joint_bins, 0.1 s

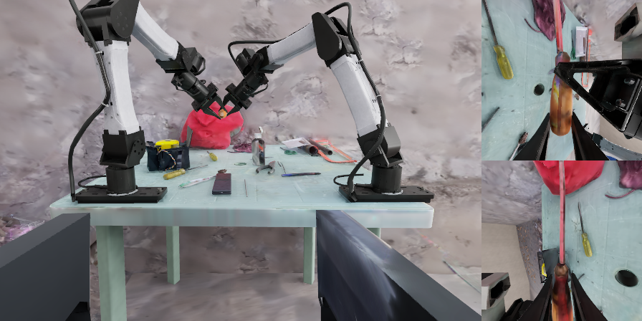R joints 39 119 104 -30 -15 55, 411 88 183, 36 65 -67, 0 -72 -69, 24. L joints -21 85 61 -23 27 -44, 346 95 181, 42 -64 -64, 2 -70 71, 27. Camera -657 30 236, 98 0 -21, 0 -100 0

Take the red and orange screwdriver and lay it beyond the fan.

128 128 128 128 128 128 0 128 128 128 129 129 127 0
